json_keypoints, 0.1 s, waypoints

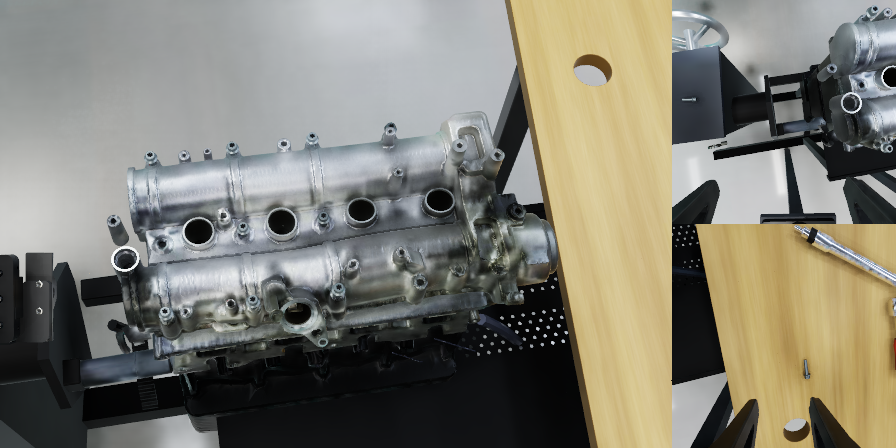R 216 -386 148, 25 -13 -96, -4 -99 13, 39. L 272 276 296, 43 -2 -90, 0 -100 2, 92. Camera 0 2 987, 44 -2 -90, -1 -100 1
{"right": {"points": [185.9, -370.2, 262.6, 217.5, -357.1, 143.9, 214.9, -415.3, 151.3]}, "left": {"points": [220.5, 278.6, 404.7, 272.3, 220.4, 297.7, 272.0, 332.4, 295.2]}}

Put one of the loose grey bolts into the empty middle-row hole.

{"right": {"points": [181.9, -408.3, 204.8, 199.7, -399.7, 83.4, 201.7, -452.4, 91.8]}}
